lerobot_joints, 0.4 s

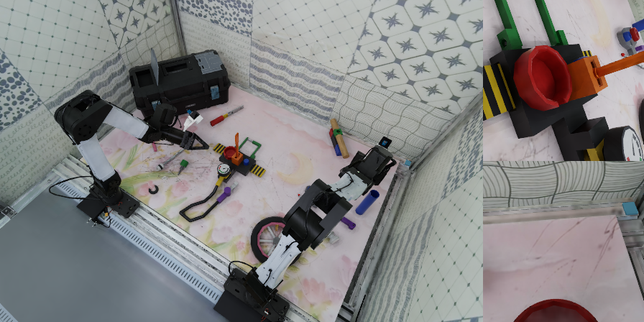R joints -15 116 81 1 -7 -5, 560 -430 131, 82 -9 -56, -11 -99 0, 67. L joints -7 95 33 23 50 -22, 332 132 80, 38 -83 -40, -37 -53 76, 70. Camera -131 -339 964, 46 30 -84, 54 -84 0
{"right_j1.pos": -14.9, "right_j2.pos": 115.8, "right_j3.pos": 81.4, "right_j4.pos": 1.0, "right_j5.pos": -7.0, "right_j6.pos": -4.7, "right_grip.pos": 73, "left_j1.pos": -7.3, "left_j2.pos": 95.1, "left_j3.pos": 32.8, "left_j4.pos": 23.1, "left_j5.pos": 50.4, "left_j6.pos": -22.5, "left_grip.pos": 77}

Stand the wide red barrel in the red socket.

{"right_j1.pos": -14.7, "right_j2.pos": 116.0, "right_j3.pos": 82.0, "right_j4.pos": 0.4, "right_j5.pos": -6.2, "right_j6.pos": -4.6, "right_grip.pos": 28, "left_j1.pos": -7.3, "left_j2.pos": 95.1, "left_j3.pos": 32.8, "left_j4.pos": 23.1, "left_j5.pos": 50.4, "left_j6.pos": -22.5, "left_grip.pos": 77}
